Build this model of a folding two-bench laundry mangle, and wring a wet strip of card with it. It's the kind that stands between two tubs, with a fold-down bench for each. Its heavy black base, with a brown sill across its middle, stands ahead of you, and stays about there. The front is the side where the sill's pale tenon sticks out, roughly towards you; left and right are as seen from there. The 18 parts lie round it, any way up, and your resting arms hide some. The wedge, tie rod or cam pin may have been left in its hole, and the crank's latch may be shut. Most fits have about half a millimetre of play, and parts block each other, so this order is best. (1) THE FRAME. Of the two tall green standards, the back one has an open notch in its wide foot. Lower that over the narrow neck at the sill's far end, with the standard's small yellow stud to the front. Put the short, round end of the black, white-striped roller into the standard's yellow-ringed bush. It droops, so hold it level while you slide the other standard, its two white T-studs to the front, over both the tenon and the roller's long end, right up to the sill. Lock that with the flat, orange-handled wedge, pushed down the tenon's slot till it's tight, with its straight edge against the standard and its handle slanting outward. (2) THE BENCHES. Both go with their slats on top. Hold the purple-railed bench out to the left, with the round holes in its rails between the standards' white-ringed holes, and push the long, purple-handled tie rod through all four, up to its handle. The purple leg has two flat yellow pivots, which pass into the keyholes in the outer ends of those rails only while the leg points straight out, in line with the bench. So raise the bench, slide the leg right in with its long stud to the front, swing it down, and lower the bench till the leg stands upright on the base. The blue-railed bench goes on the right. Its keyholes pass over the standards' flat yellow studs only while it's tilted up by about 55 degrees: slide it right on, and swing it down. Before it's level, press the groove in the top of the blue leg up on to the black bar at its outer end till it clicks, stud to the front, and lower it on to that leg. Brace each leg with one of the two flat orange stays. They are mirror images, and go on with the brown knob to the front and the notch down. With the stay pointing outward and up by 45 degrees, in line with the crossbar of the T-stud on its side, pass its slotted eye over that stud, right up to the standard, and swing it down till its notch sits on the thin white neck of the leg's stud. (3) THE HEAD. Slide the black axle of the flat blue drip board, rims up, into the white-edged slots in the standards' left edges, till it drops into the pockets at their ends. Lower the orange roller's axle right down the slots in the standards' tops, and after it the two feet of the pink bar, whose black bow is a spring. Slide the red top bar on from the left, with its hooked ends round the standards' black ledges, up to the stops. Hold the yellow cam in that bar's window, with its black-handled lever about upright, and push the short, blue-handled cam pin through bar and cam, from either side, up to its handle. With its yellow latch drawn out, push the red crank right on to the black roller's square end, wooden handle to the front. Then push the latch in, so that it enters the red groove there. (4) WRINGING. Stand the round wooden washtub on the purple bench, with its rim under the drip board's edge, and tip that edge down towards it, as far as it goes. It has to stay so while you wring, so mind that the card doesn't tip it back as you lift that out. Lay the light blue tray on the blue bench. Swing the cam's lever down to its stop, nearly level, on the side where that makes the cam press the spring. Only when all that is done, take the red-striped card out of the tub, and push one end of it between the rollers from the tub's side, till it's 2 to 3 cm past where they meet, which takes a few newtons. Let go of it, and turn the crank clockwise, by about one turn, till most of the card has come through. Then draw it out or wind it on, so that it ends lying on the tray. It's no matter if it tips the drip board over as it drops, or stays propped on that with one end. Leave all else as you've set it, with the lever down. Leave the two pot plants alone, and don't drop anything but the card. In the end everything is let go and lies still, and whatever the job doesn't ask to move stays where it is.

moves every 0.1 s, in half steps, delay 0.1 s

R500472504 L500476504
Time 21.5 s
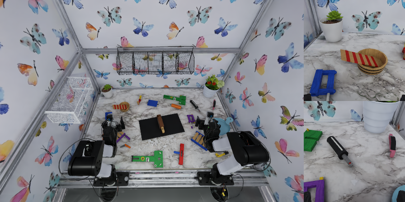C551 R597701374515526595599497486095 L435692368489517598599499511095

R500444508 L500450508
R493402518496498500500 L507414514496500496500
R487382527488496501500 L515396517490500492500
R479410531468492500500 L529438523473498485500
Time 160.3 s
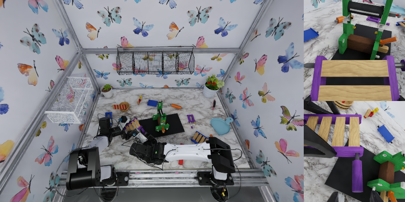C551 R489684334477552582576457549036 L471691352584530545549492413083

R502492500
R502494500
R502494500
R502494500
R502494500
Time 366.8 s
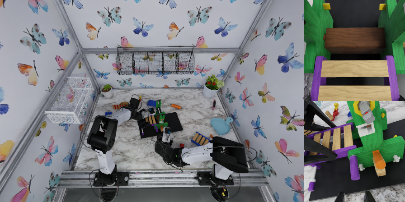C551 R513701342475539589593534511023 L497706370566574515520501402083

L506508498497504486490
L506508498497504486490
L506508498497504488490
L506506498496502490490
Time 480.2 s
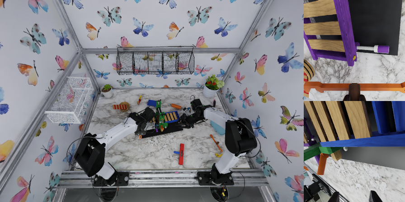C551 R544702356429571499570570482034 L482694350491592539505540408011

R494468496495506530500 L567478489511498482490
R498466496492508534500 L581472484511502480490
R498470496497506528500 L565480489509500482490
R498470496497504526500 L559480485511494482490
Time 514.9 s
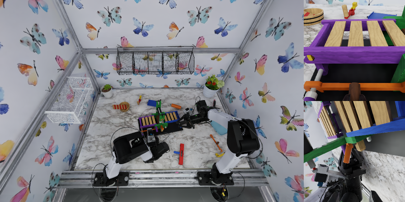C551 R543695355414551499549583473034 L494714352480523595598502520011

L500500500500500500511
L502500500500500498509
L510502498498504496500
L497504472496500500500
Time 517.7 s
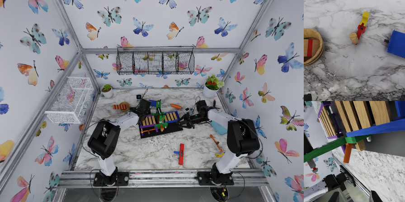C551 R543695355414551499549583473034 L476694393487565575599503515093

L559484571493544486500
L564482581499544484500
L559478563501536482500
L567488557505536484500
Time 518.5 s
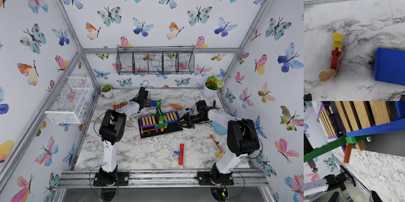C551 R543695355414551499549583473034 L482701413504571570600504491093

L596504539509528484500
L593496532511526484500
L591488522511522484500
L586484512511520484500
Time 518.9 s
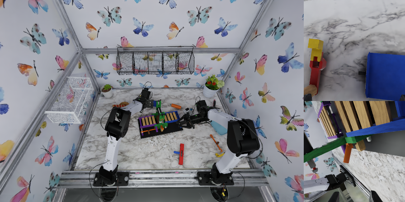C551 R543695355414551499549583473034 L487709418507572569599505485093

L580482510509518484500
L572480509509516484500
L568478511509516484500
L566478509509514484500
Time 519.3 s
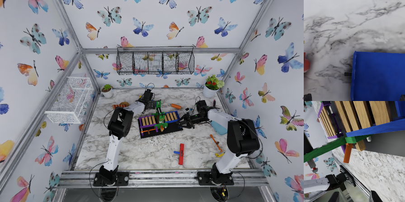C551 R543695355414551499549583473034 L492712418508573568598505482093

L566478509509514484500
L568478509509514484500
L564474509511514484500
L558470511511512484500
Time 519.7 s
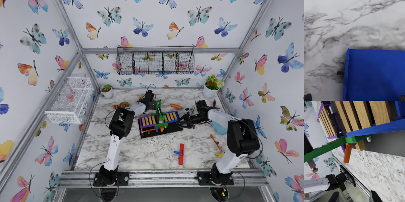C551 R543695355414551499549583473034 L494714417509573567598506481093

L553468513511512484500
L552468510509512484500
L552468510509512484500
L552468510509512484500
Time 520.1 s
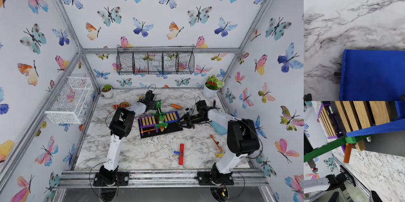C551 R543695355414551499549583473034 L494714417509573568598505480093

L548472508509510484500
L536480506505508488500
L518490501502504492500
L506494502
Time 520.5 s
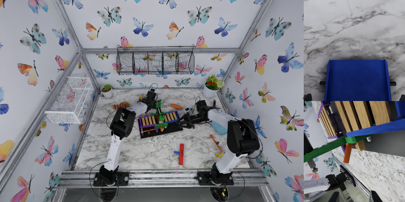C551 R543695355414551499549583473034 L500711418516570570597501476093

hold
L496502500
L496502500
hold
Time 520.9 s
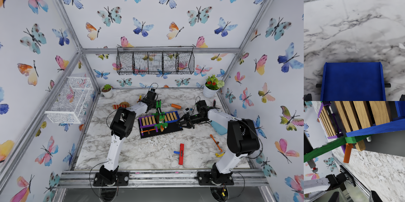C551 R543695355414551499549583473034 L501710419518569570597500475093

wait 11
L498514510
L499528522
L502538532
L504536538
L500522534
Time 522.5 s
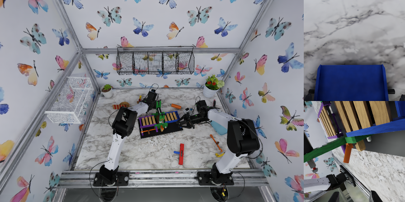C551 R543695355414551499549583473034 L502716421518570569597500476093

L499510530
L497502520
L497504514
L496502508
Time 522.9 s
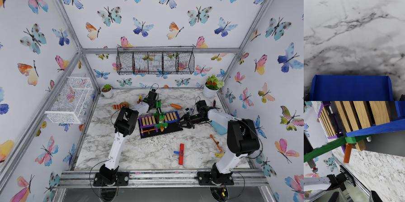C551 R543695355414551499549583473034 L503717424517569570597500476093

L496502506
L496502506
L496502506
L496502506
hold
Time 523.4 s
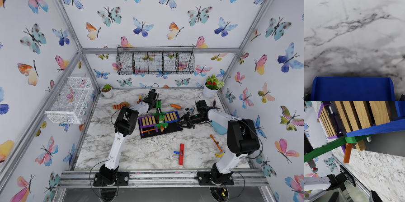C551 R543695355414551499549583473034 L502718425517569570597500476093

hold
hold
L504500498
hold
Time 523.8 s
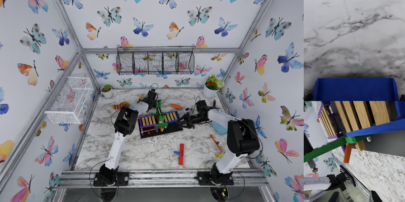C551 R543695355414551499549583473034 L502718425517569570597500476093

L502500500500500500460
L502500500500500500460
L502500500500500500460
L502500498500500500460
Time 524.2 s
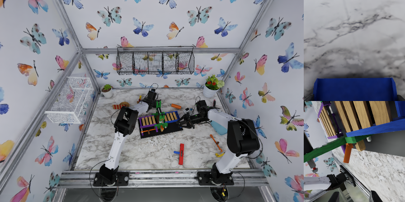C551 R543695355414551499549583473034 L502718425517569570597500476082

L502500498500500500460
L502490498
L502480498
L502466498
L502454498
L502436498
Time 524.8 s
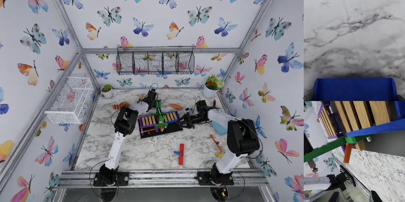C551 R543695355414551499549583473034 L502717425517570569597500476082

L502422498
L502428498
L502434498
L500440496
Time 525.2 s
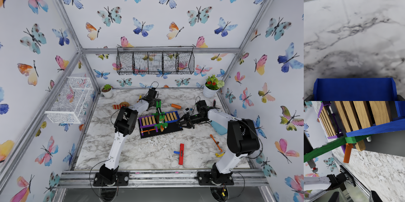C551 R543695355414551499549583473034 L502715426517571568597501476082

L502440498506500496490
L502438500506500496490
L502442502508500496490
L502458502506500496490
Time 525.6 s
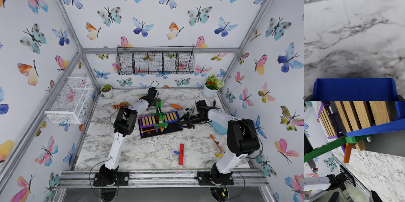C551 R543695355414551499549583473034 L502712425517571568597500476082

L502480502
hold
L500514498
L500514498
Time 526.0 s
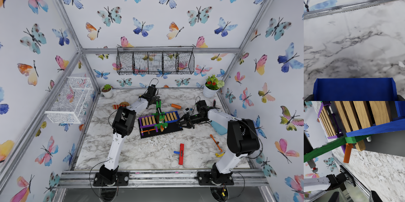C551 R543695355414551499549583473034 L502706425518569570597500476082

L500512500
L500512500
L500512500
L500512500
L500512500
L500512500
L500512500
L500512500
L500512498
L500512498
L500510498
L498506500
hold
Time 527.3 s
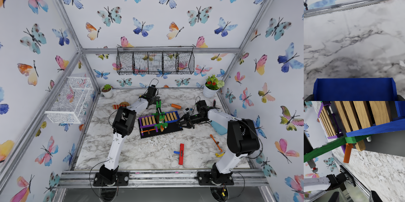C551 R543695355414551499549583473034 L502707425518569570597500476082

hold
hold
L510502496498516500490
L518504493498532502490
L520506491498546502490
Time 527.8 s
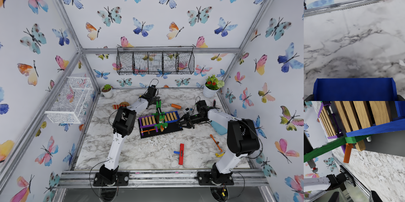C551 R543695355414551499549583473034 L502707425518570569597500475082

L514504495498552504490
L508502494502554502490
L506500494504556502490
L506498498506548498490
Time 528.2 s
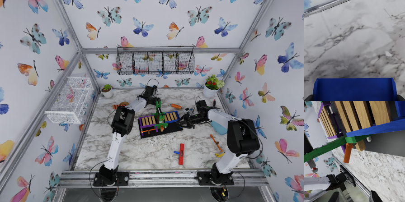C551 R543695355414551499549583473034 L505708424534571562588499452082

L504498504510542498490
L504514504508528498490
L504522502506518498490
L504526500504512498490
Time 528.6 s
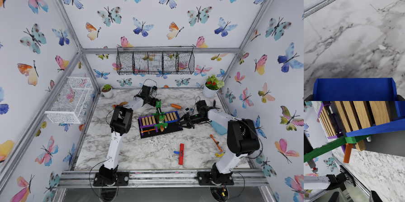C551 R543695355414551499549583473034 L505709424544570556579500438082

L502528498502508498490
L498532496
L496528496
L496526496
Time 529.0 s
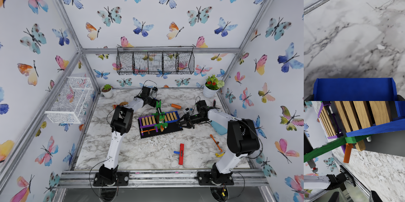C551 R543695355414551499549583473034 L506712425546569556577500436082

L496526498
L496526498
L494530496
L494526494
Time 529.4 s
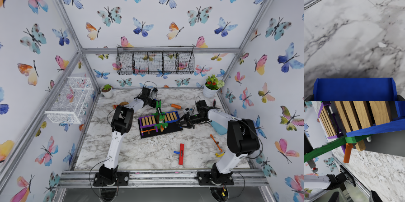C551 R543695355414551499549583473034 L506714425547569556577500436082

L494520496
L496514498
L496510498
L496510498
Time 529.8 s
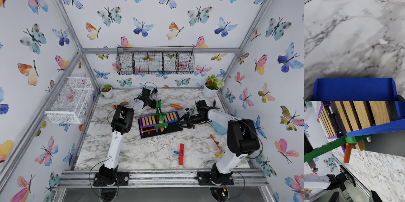C551 R543695355414551499549583473034 L506716424547569556577500436082

L496510496
L496510496
L496508498
hold
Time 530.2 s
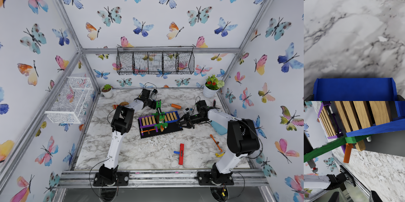C551 R543695355414551499549583473034 L506717424547569555576500435082

hold
hold
hold
L500502498500500500514
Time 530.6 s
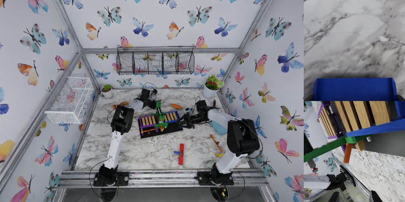C551 R543695355414551499549583473034 L505717424548568555576500435082

L500502500500500500513
L500502500500500500512
hold
L492490492
